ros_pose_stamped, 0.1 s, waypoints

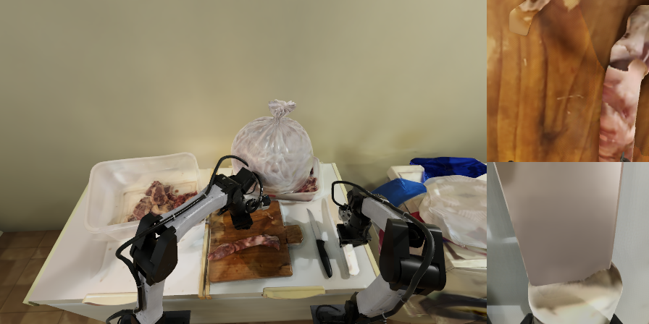R 239 -367 44, -13 -1 -99, -2 -100 1, 41. L 320 14 121, 6 -23 -97, -97 -24 0, 62. Camera -89 6 886, 68 0 -74, -3 -100 -3
right_pose: {position: {x: 0.2388, y: -0.3672, z: 0.0444}, orientation: {x: 0.998, y: -0.011, z: -0.066, w: 0.006}}
right_gripper: {position: 0.0412}
left_pose: {position: {x: 0.3197, y: 0.0136, z: 0.1213}, orientation: {x: 0.782, y: -0.611, z: 0.097, w: 0.075}}
left_gripper: {position: 0.0616}

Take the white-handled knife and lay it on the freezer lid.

right_pose: {position: {x: 0.2272, y: -0.3673, z: 0.0320}, orientation: {x: 0.996, y: -0.012, z: -0.085, w: -0.001}}
right_gripper: {position: 0.0000}
left_pose: {position: {x: 0.3191, y: 0.0141, z: 0.1213}, orientation: {x: 0.783, y: -0.610, z: 0.094, w: 0.077}}
left_gripper: {position: 0.0622}
